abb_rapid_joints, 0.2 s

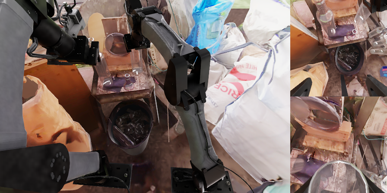R joints 29 134 140 -57 4 5, 525 99 200, 58 24 -78, 38 -92 0, 62. L joints 13 77 100 -84 8 11, 277 226 310, 49 -1 -87, 0 -100 1, 92. Camera -51 -1 576, 59 7 -80, 7 -100 -3
T_ROB_R: MoveAbsJ [29.2,133.6,140.0,-56.9,4.3,4.8], vmax, fine, tool0;
T_ROB_R: g_MoveTo 62.5;
T_ROB_L: MoveAbsJ [13.3,76.7,99.5,-83.8,7.6,11.5], vmax, fine, tool0;
T_ROB_L: g_MoveTo 92.0;

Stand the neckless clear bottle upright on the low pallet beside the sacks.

T_ROB_R: MoveAbsJ [28.7,133.8,139.4,-56.8,4.2,4.3], vmax, fine, tool0;
T_ROB_R: g_MoveTo 51.7;
